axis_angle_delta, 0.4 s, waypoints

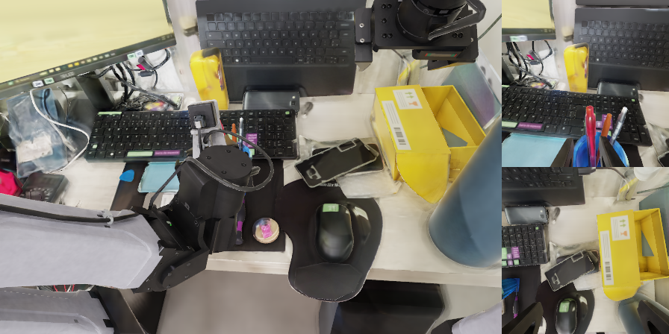R 351 -148 249, 46 -1 -89, -1 -100 1, 91. L 296 109 134, 97 14 -19, 15 -99 5, 26. Camera -80 1 530, 64 10 -77, 9 -99 -5

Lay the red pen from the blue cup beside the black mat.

right gripper: 9.2
left position: 1.5 -0.1 0.2; rotation: -0.49 -0.85 -0.21 2.6
